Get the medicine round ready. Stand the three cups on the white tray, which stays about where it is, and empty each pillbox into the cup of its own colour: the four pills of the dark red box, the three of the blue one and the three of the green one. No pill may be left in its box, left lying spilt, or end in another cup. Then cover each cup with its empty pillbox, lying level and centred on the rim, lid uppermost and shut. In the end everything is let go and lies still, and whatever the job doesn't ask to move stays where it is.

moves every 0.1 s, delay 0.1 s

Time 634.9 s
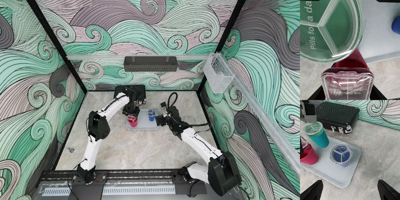C550 R524684371468560573591498541089 L468698372500600497597499474067

L501498501
L501498500
hold
hold
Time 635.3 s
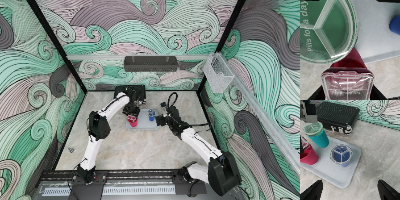C550 R524684371468560573591498541089 L469698373501600497596498472067

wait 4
L499500499
L499501498
L499504497
L498507495
L498505496
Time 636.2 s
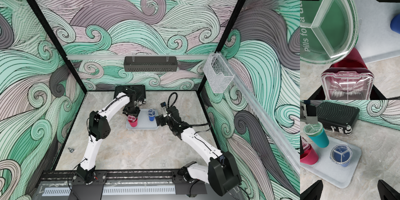C550 R524684371468560573591498541089 L468700372500600495596499472067

L500501499
L501498501503500498490
L500499500503500498490
L500500500503500499490
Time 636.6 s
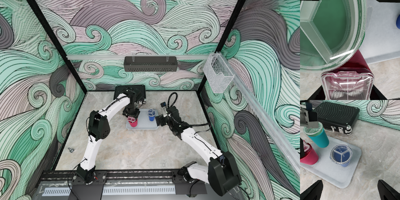C550 R524684371468560573591498541089 L468702371500600495596499472067

L500501500
hold
hold
hold
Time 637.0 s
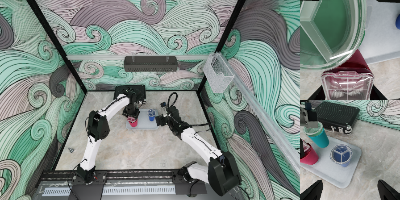C550 R524684371468560573591498541089 L468702371500600495596499472067

hold
hold
hold
hold
